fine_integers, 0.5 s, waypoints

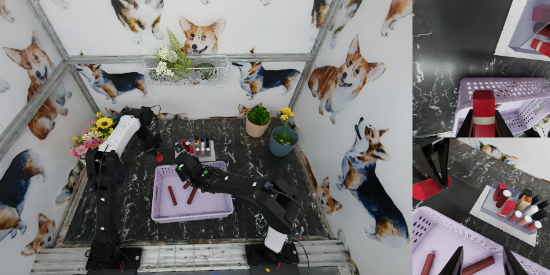R 340 37 149, 73 33 -60, 50 -86 14, 45. L 409 165 127, -9 -31 -95, 30 -91 27, 22. Camera -129 -44 889, 64 -2 -77, -3 -100 0
34050,3675,14891,-25904,-7955,-13532,4456,40859,16483,12737,28046,4087,-1943,2238

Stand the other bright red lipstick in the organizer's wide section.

28217,5743,17523,-22701,-9279,-17272,4498,33914,12964,15867,26041,5991,-4655,1110
